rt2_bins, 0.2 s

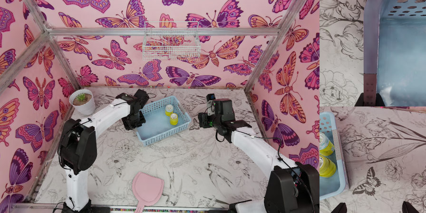R 412 -222 150, 70 14 -70, 19 -98 0, 65. L 391 135 80, 18 9 -98, 45 -89 0, 12. Camera -52 -13 815, 62 2 -79, 2 -100 -1

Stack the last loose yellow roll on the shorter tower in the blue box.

0 128 128 128 128 128 129 74 128 129 128 129 128 128 112
